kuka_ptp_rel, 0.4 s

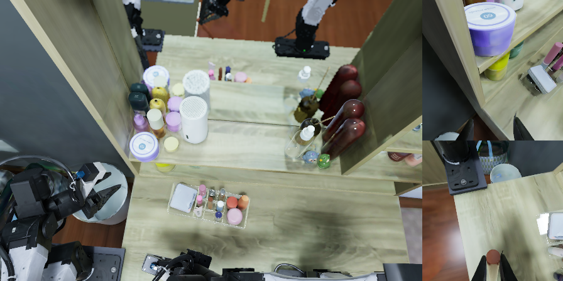R joints 94 81 52 -25 16 12, 20 57 141, 23 60 -76, 96 -26 8, 13. L joints 17 37 21 -35 51 43, 207 237 141, 62 -62 -48, -71 -71 0, 38. Camera 16 -23 896, 40 2 -92, 8 -100 1

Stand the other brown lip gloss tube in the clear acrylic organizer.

R: PTP_REL {A1 -6.83, A2 -21.43, A3 -24.60, A4 30.20, A5 6.32, A6 -4.06}
R: GRIP(0.0)
L: GRIP(38.6)
